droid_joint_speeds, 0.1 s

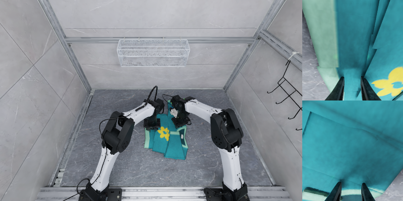R joints 26 129 98 -60 1 0, 383 -124 16, -1 -1 -100, 42 -91 1, 30. L joints -35 132 103 -63 3 -34, 353 51 18, -6 -4 -100, -1 -100 4, 29. Camera -47 64 799, 64 0 -77, 0 -100 0

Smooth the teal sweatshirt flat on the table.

[0.15, -0.20, -0.31, 0.09, 0.00, 0.83, 0.68, 0.07, 0.14, 0.24, -0.08, -0.02, 0.75, 0.71]
